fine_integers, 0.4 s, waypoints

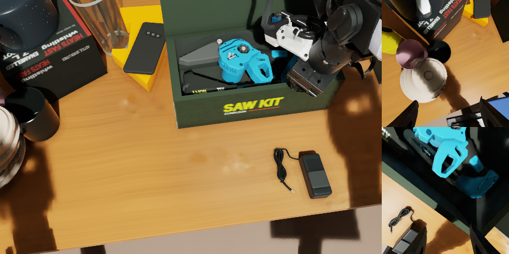R 391 -186 160, 30 9 -95, 77 -60 19, 54. L 253 373 295, 44 -11 -89, -21 -98 1, 75. Camera -1 -1 711, 45 4 -89, 3 -100 -4
39075,-18635,15971,27174,13694,4850,5367,25276,37264,29477,29793,-3098,7184,7458

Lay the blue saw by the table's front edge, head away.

45295,-17154,15968,24134,19381,5148,5402,25290,37259,29484,29792,-3104,7186,7390
